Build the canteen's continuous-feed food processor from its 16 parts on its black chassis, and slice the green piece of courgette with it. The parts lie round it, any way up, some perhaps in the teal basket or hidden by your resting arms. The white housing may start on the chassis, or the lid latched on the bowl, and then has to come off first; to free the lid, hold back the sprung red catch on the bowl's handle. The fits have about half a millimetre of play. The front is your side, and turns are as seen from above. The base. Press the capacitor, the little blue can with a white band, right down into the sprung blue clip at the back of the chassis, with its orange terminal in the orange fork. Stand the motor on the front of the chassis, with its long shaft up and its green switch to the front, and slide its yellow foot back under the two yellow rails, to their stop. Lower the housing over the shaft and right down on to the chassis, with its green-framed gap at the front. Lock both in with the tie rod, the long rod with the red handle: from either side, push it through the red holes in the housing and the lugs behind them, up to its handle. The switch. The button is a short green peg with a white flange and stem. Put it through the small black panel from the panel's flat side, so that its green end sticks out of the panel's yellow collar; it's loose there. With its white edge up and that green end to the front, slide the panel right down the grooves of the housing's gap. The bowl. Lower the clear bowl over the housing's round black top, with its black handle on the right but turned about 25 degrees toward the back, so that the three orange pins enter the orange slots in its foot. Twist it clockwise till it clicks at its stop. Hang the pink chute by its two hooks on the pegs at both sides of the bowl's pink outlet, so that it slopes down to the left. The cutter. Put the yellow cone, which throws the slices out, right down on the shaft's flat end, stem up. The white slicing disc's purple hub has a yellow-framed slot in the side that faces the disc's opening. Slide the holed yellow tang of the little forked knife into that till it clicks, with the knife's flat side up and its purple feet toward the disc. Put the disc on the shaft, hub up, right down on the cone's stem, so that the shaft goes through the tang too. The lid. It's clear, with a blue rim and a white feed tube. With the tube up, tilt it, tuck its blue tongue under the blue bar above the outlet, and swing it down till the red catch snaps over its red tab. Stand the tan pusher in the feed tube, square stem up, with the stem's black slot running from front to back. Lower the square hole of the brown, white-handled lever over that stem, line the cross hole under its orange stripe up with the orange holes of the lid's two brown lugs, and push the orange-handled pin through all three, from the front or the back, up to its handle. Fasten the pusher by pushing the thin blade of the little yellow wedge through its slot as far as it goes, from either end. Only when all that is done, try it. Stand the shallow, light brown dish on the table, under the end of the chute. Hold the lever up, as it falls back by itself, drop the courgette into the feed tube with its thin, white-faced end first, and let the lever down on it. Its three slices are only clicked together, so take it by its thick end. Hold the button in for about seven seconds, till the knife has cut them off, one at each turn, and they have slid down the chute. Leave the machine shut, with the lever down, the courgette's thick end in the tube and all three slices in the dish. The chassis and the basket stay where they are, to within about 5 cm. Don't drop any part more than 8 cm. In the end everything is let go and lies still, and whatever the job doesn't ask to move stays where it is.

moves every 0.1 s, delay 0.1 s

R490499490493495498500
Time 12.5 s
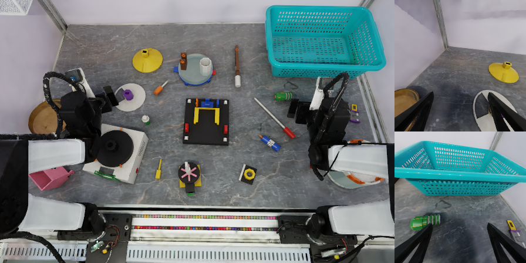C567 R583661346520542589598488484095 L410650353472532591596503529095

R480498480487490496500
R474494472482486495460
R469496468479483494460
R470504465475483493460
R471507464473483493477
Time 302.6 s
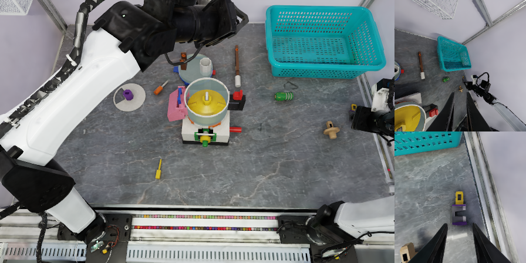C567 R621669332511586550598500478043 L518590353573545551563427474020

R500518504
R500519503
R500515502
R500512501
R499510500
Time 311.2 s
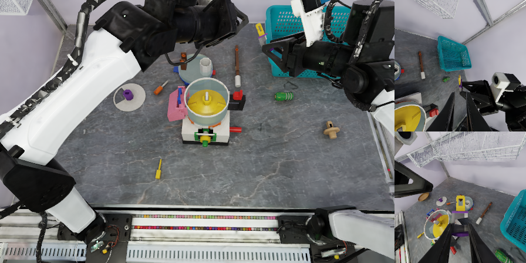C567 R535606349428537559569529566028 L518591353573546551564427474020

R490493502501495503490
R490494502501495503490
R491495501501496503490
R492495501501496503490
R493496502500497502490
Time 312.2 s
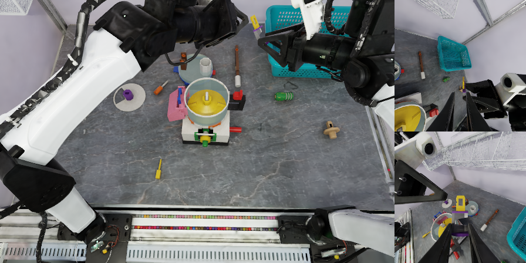C567 R531601349422532554562529573028 L518591353573546551564427474020

R498503503
R499501502
hold
hold
hold
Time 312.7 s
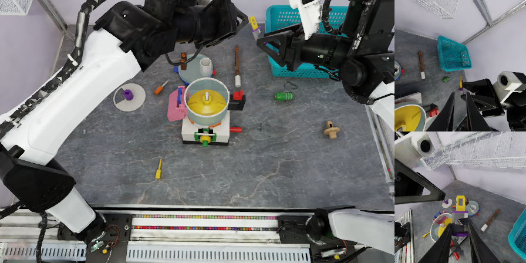C567 R531602349422532553562530573028 L518591353573546551564427474020

hold
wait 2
L507505505498500500500
L512508508497500500500
L514509510496500501500
L514509507497500501500
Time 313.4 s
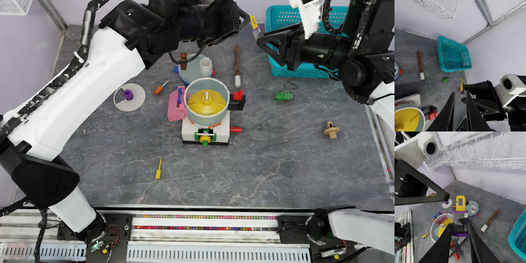C567 R531601349421532553562530573028 L519592355573546551564427476020

L512506504
L509504501
L506501501
L506501501
L507501502
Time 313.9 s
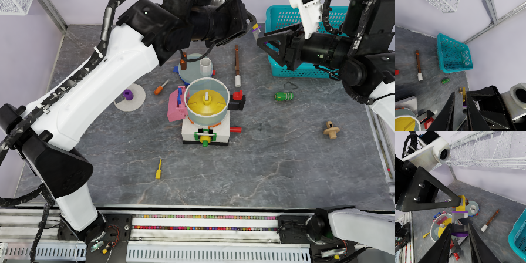C567 R531601349421532553562530573028 L523595357572548550564427477020

L508502502
L509503503
L507502502
L505499501
L503497499
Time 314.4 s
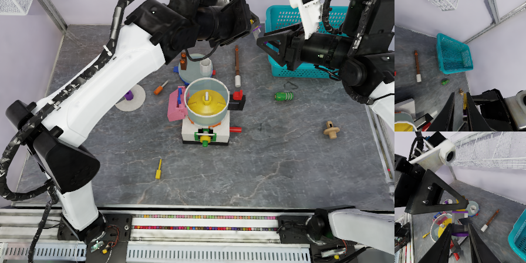C567 R531601349421532553562530573028 L525597359572548550564427477020

L502496498
L502497498
L502498498
L502497498
hold
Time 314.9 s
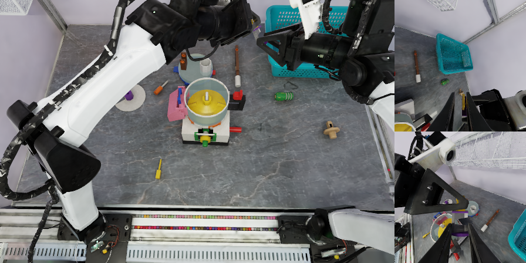C567 R531601349421532553562530573028 L526596359572547550564427477020

hold
L500504500
L499504500
L500503500
hold
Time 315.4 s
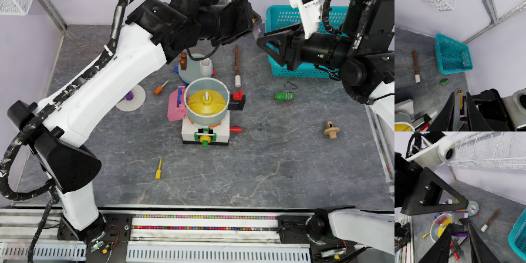C567 R531601349421532553562530573028 L526596358572548550564427477020

hold
hold
L500500500500500500480
L500500500500500500480
L500500500500500500495
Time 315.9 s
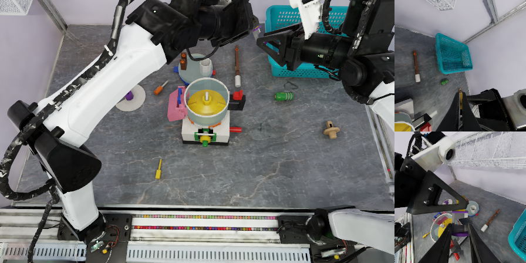C567 R531601349421532553561531573028 L526596358573548550564427477004

hold
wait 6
R500499500500501500516
R500500500500501500516
R500499500500501500514
hold
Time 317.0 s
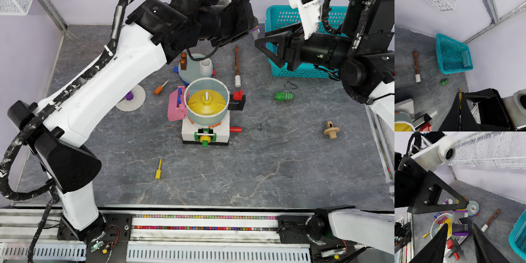C567 R531602349421532553561531573042 L526596358572548550564427477003

hold
hold
R508497497
R515495493
R520493489
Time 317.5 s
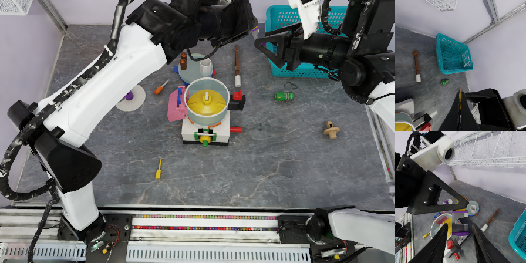C567 R531602349422532553562531572042 L526596358572548550564427477003

R521491485
R515493486
R508498487503499503500 L499501501496499495498
R505502489505500506500 L497502502492497490498
R505505490507502509500 L498503501489495486498
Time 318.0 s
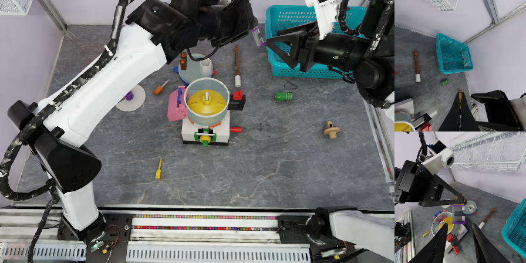C567 R536599346423530556563530572042 L526597358572548550564426479003

R506504494509504512500 L498500500488494483498
R505500497511504513500 L497489498489494480498
R505496499512505513500 L497478497491494478498
R505492499513505513500 L496471495492494477498
R505491499514505513500 L496465495493493476498
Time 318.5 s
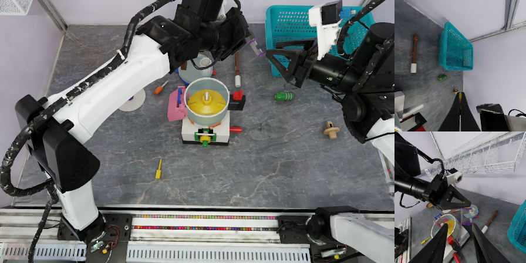C567 R537603344422515561563532571042 L526608360574549547555417500003

R505491499514506513500 L496465494493493476498
R505492500514507513500 L495467495492493476498
R506491500514507513500 L495470495491494476498
R505491499514507514500 L495471496491494476498
R504493500513507514500 L495471495492494477498
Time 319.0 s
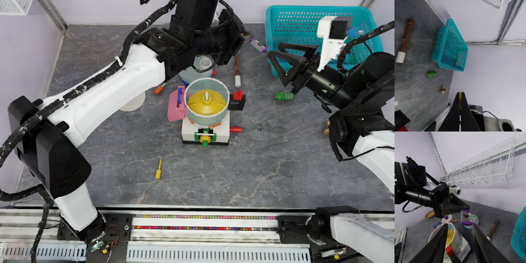C567 R537602343426495567562531572042 L526607360578541548536409519003

R504496501512507514500 L495470495492494477498
R504496501512507513500 L494469494492493477498
R505495500512507514500 L494468495492493476498
R505495499509506510500 L494468495496495481498
R506495499506505507500 L494468496500497486498
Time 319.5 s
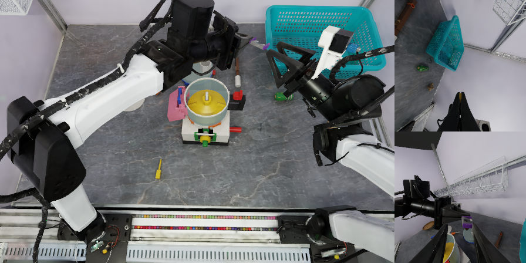C567 R537602344431476569562530572042 L525609359580533550516408536003

R507495498504504504500 L494468496503498490498
R505501499502503502500 L494470495504499492498
R504506500500503501500 L493472494504499494498
R504508501498503501500 L493474494504500494498
R503509502498502501500 L494476495504500495498
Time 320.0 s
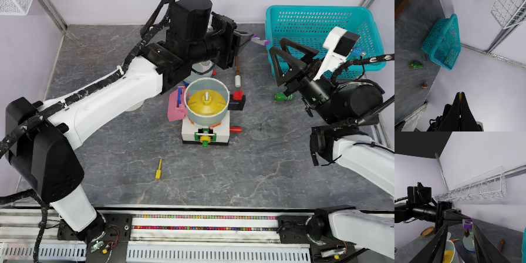C567 R538599343434468569563528573042 L525606359581529552509408538003

R502506502 L496483498503500497498
R501504501 L499495499
R500502500 L502504500
L502506500
L502506500
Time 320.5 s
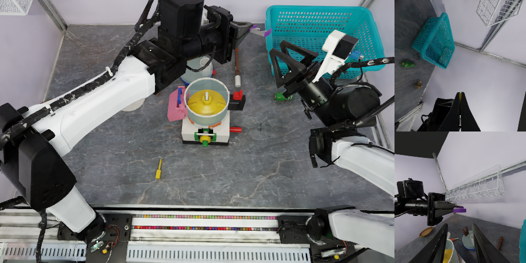C567 R538601343436469570563530571042 L524599359582523553504406534003

L502506500
L502506500
L501506501
L501506501
L501506501
L501505501
L501505501
L501504501
L501504501
L501503501
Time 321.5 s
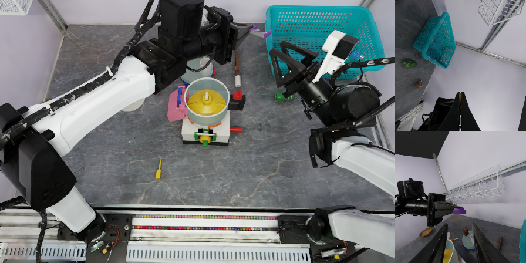C567 R538601343436469570563530571042 L524600358582524553505407535003

L501502501
L501502501
hold
hold
L500498500
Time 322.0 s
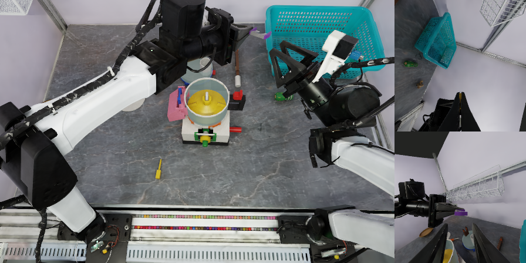C567 R538601343436469570563530571042 L524601359581525552505407536003

L500498500
R495502505499498499500 L500498500
R491503509499496499500 L500498500
R491502509500496499500 L500498500
R491493510502497500500 L500498500
R492484507504499500500
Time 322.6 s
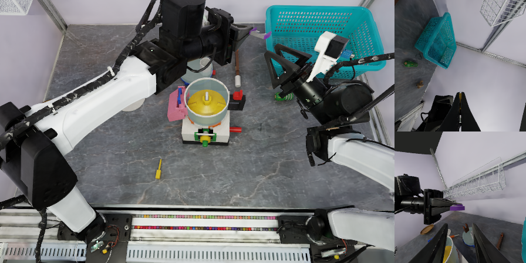C567 R536605346434473570562533571042 L524601359581525552505407536003

R491481507505499501500
R495484507504500501500
R497489509
R497489510
R495488510
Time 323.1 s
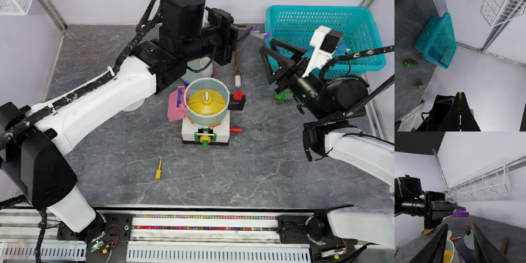C567 R533603347433471568560532573042 L524601359581525552505407536003

R495487511
R497490510
R500492509
R501494507
R501494506
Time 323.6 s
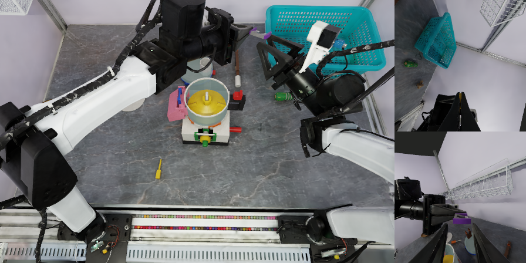C567 R532601349433470568560531574042 L524601359581525552505407536003

R501493506
R501493506
R500495505
R500498503
hold
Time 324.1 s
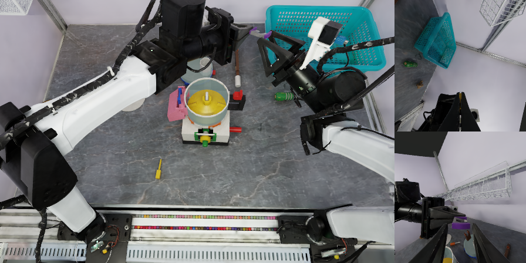C567 R532599350433469568561530573042 L524601359581525552505407536003

hold
hold
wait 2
R500498501
R500497502
R500497501
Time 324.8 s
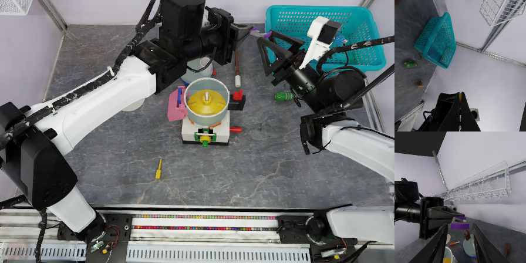C567 R532599350434470568561530573042 L524601359581525552505407535003

hold
hold
hold
hold
hold
R500500500500500500460
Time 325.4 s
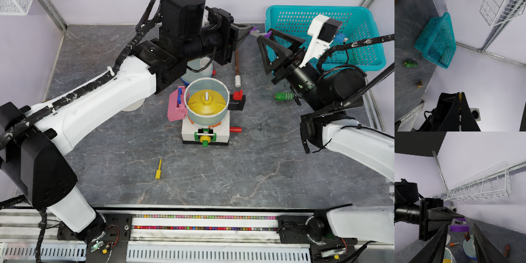C567 R532599351434470568561530573042 L524601359581525552505407535003

R500500500500500500460
R501500500500500500473
R501500500500500500473
R500500500500500500473
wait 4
R506505497492501501490 L500499500500500499516
R511509494484502501490 L500499500500500499516
R514514489477503502490 L493498495500500499512
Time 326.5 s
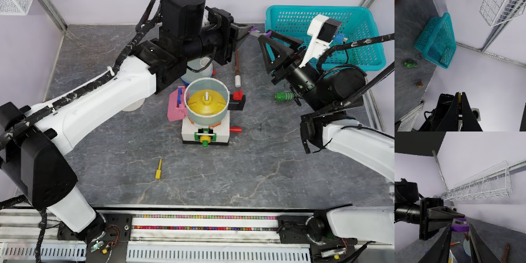C567 R532599351433471569561532572028 L524601359581525553505407535012

R514519485473503503490 L487496490
R515529487470504503490 L480494485
R514537490467504503490 L474491481
R513542489465504503490 L471490482499500507500
R513541487465503503490 L470494484498499515500
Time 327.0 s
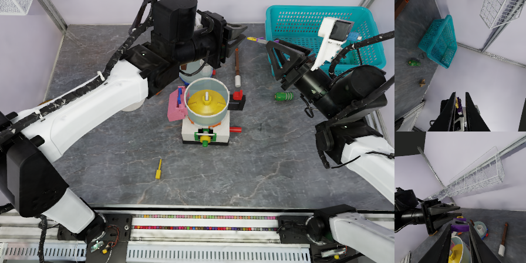C567 R535600344436488576561551560028 L519600356581525553506407536018

R512539485466503503490 L466507484495498522527
R512536484467503503490 L460515485494497526527
R510531484469503503490 L453524485493496528514
R509524484472503503490 L449528486493495528500
R507516487478503503490 L456526487494496523500
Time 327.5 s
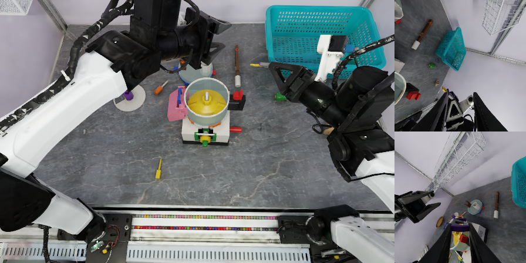C567 R539612338439516578561572534028 L508600352572544553526411539044

R506515486480502503490 L456527487494497522500
R505514486481502503490 L455527488495497521500
R505512486482502503490 L454526488495497521500
R504509485482502503490 L452528488495497521500
R504509485483502503490 L452533487494498521500
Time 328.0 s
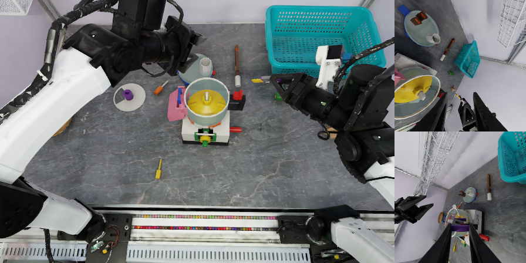C567 R540618333441534573560579512028 L494607351558561554544421543044

R504509485483502503490 L450538487494498521500
R504506488487501503490 L461535487494498517500
R503506488487502503490 L462535487493498517500
R502506487486501503490 L461534487494498518500
R501507486485501504490 L454538488493498519500
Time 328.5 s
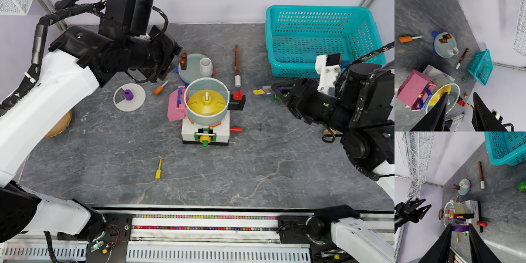C567 R542622328442546567559581495028 L481615350544572553556431546044

R501504489488501503490 L462532488494498516500
R500507488487501503490 L462533488494498516500
R500509487485501504490 L462534487494498517500
R500510486483501504490 L455539487493498519500
R499507489487500504490 L462531489494498516500
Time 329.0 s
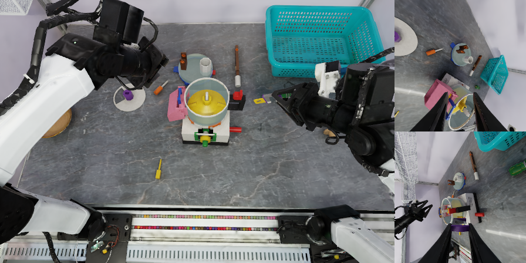C567 R542625324443556561557580481028 L469625350531580552565442549044

R498507488486500504490 L463532489494498517500
R498508486485500504490 L462535489493498518500
R498508485483500505490 L456541489492497520500
R498506487486500505490 L463535490493497517500
R497507486485500505490 L464537491493497518500
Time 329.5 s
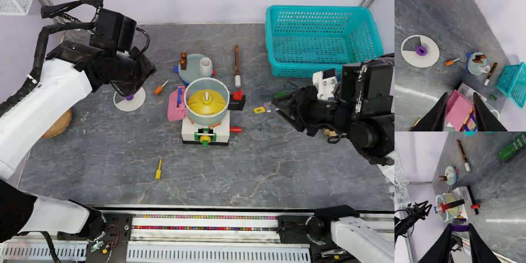C567 R543628320444564552556576466028 L457633350516585551573455552044

R496508484484501505490 L464541493493498519500
R496508484482501505490 L460546495492497521500
R495509482480501505490 L458552497491496523500
R494510480478501506490 L459553499490496524500
R494509480480501506490 L464548498491496522500
